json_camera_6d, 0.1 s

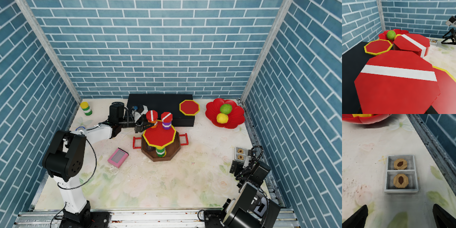R 371 261 887, 18 -19 96, 97 21 -14, 89. L -104 37 897, 92 -3 40, 29 74 -60, 46. Camera 890, 1 -64 -77
{"right": {"position": [0.371, 0.261, 0.887], "rotation": [0.172, -0.959, -0.226, 0.969, 0.206, -0.137], "gripper": 0.089}, "left": {"position": [-0.104, 0.037, 0.897], "rotation": [0.276, -0.668, -0.691, 0.290, 0.743, -0.603], "gripper": 0.046}}

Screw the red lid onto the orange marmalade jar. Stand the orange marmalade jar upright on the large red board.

{"right": {"position": [0.371, 0.261, 0.887], "rotation": [0.172, -0.959, -0.226, 0.969, 0.206, -0.137], "gripper": 0.089}, "left": {"position": [-0.104, 0.046, 0.900], "rotation": [0.274, -0.682, -0.678, 0.289, 0.731, -0.618], "gripper": 0.034}}
